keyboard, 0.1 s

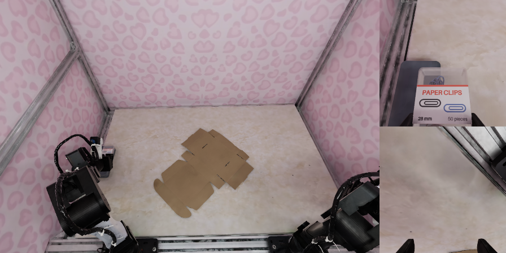R 520 731 250, -18 98 6, -72 -9 -68, 60. L -395 781 487, 0 59 81, 100 -2 1, 50. Camera 866, -1 76 64, 100 2 0

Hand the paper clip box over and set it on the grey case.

R> d5 f1 s28 k1 e8 l1 x5 L> a6 x42
